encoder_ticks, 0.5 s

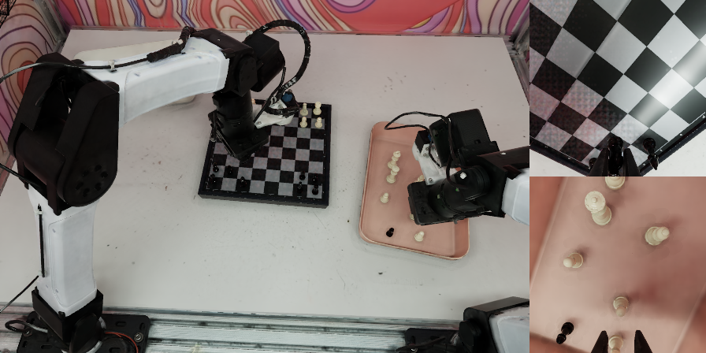R joints 16 66 36 -42 3 4, 227 -250 58, 32 5 -95, 18 -98 1, 19. L joints -36 116 92 -63 0 20, 322 73 68, 4 -3 -100, -82 -57 -2, 9. Camera -126 1 708, 53 4 -85, 5 -100 -1
2228,2802,2463,1576,2080,2095,19,1638,3363,3094,1334,2046,2272,9

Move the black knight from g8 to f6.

2219,2802,2455,1612,2067,2056,19,1644,3406,3135,1328,2046,2269,0
